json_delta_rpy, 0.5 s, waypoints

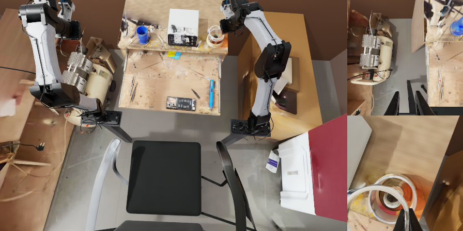R 489 -222 170, 40 19 -90, 38 -93 -3, 7. L 277 446 318, 47 1 -88, 0 -100 -1, 23. Camera -267 4 985, 30 1 -95, 7 -100 1

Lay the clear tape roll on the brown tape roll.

{"right": {"position": {"x": 12.0, "y": -8.1, "z": -4.3}, "rotation": {"roll": -1.0, "pitch": -1.0, "yaw": -2.1}, "grip": 0.00}, "left": {"position": {"x": -0.1, "y": -0.2, "z": 0.0}, "rotation": {"roll": 0.1, "pitch": 0.0, "yaw": 0.0}, "grip": 0.25}}
